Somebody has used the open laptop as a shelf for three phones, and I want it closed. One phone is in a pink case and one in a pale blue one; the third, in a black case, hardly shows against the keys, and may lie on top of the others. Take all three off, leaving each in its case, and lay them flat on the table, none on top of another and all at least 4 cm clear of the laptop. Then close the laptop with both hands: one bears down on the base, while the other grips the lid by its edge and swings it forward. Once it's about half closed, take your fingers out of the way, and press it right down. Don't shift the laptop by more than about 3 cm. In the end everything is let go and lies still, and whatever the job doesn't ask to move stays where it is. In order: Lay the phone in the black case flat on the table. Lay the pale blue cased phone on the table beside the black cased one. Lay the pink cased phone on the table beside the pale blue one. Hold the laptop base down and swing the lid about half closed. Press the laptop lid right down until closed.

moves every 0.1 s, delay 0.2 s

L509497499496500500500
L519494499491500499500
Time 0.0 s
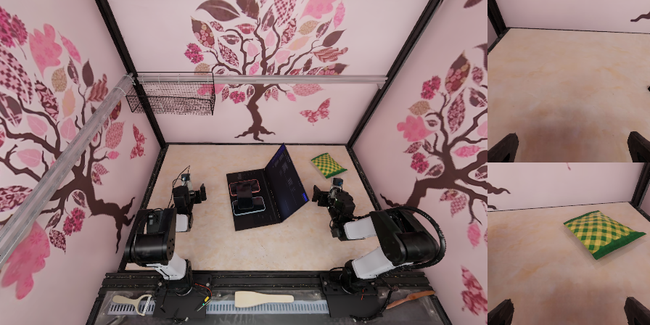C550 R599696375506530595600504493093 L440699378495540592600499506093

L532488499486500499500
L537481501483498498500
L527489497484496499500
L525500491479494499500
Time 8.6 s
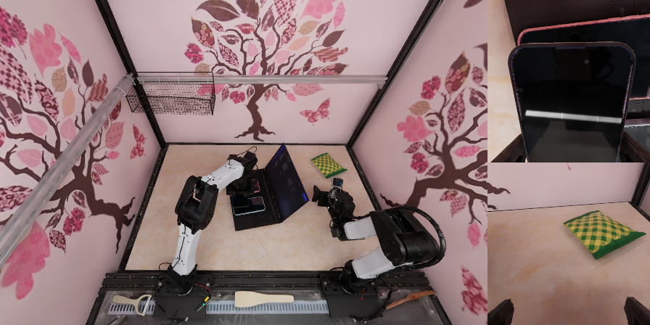C550 R599696375506530595600504493093 L496704371497599510600502507075

L501499502
L502501503
L502501503
L502501503
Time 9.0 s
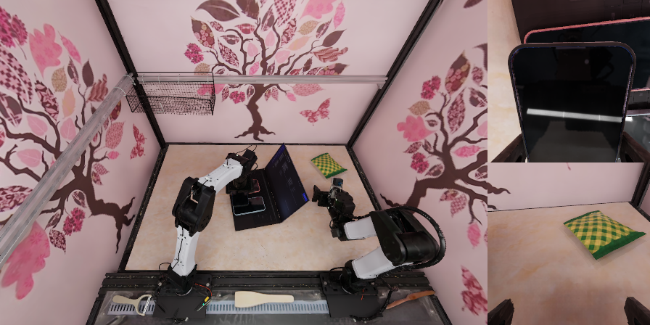C550 R599696375506530595600504493093 L496701371498599512600501507075

L501503502
L501503502
L500503501
L500504501
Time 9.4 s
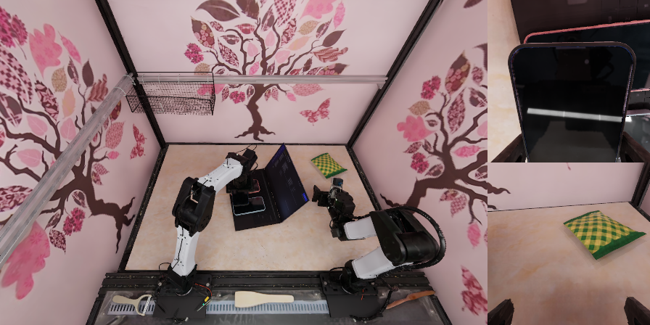C550 R599696375506530595600504493093 L496700371499599513600501507075

L500505500
L500504500
L492504494500508500490
L484503487500516500490
L477502480500523500490
L474492478501526499490
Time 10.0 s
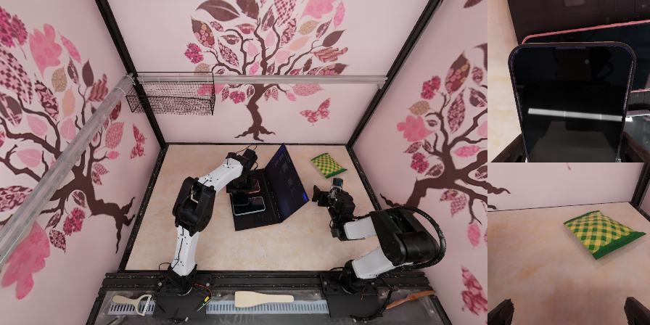C550 R599696375506530595600504493093 L496701371499599512600501503075

L476485483504528497490
L478485484505530497490
L478490481503531498490
L477493480502531498490
